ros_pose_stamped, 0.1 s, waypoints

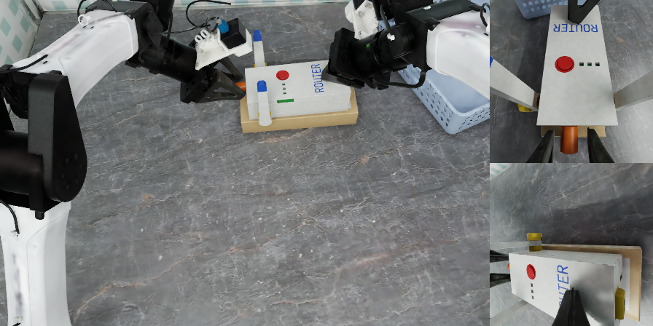R 491 -50 101, 32 54 -77, 6 -83 -56, 0. L 482 106 85, 8 -74 -67, -99 -11 0, 32. Camera -1 5 713, 47 11 -88, 6 -99 -9
right_pose: {position: {x: 0.4912, y: -0.0499, z: 0.1013}, orientation: {x: -0.942, y: 0.019, z: -0.166, w: 0.292}}
right_gripper: {position: 0.0000}
left_pose: {position: {x: 0.4815, y: 0.1065, z: 0.0845}, orientation: {x: 0.681, y: -0.608, z: 0.303, w: 0.273}}
left_gripper: {position: 0.0324}

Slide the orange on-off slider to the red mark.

right_pose: {position: {x: 0.4923, y: -0.0538, z: 0.0947}, orientation: {x: -0.944, y: 0.019, z: -0.167, w: 0.285}}
left_pose: {position: {x: 0.4824, y: 0.1067, z: 0.0838}, orientation: {x: 0.683, y: -0.611, z: 0.299, w: 0.266}}
left_gripper: {position: 0.0317}
